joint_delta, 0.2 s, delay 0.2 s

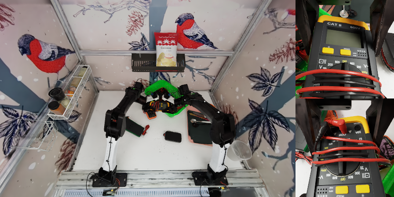R joints 18 116 100 -43 -47 -52, 424 -43 174, 8 81 -59, 99 -12 -2, 71. L joints -18 130 120 -62 55 68, 430 24 167, -9 -82 -57, -100 10 2, 66. Camera -91 91 887, 64 -2 -77, -1 -100 1

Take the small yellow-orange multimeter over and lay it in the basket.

R500498500497502500459 L500500500500502500466
